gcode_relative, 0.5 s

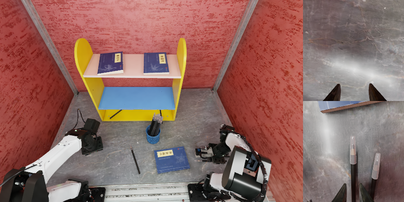R 153 -348 36, -1 21 -98, 100 -5 -2, 19. L 218 281 75, 22 8 -97, 33 -94 -1, 41. Camera -125 -22 855, 66 -2 -75, -3 -100 0

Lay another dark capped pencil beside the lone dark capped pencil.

T1 G91 G1 X-0.3 Y-0.3 Z-13.3 A-0.2 B-0.1 C0.8 S19.1
T2 G91 G1 X0.0 Y0.0 Z0.0 A0.0 B0.0 C0.0 S42.1
